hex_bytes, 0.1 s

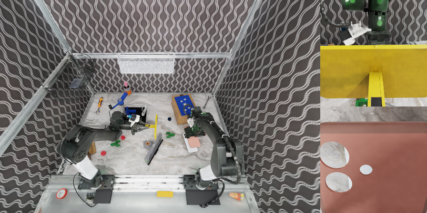R 221 793 368, -2 100 6, 98 1 17, 75. L -75 693 384, 100 4 -5, -5 0 -100, 14. Camera 883, 0 79 62, 100 -1 0

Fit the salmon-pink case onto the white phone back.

7F680281E7F67F07F7509800800800800800800FFF
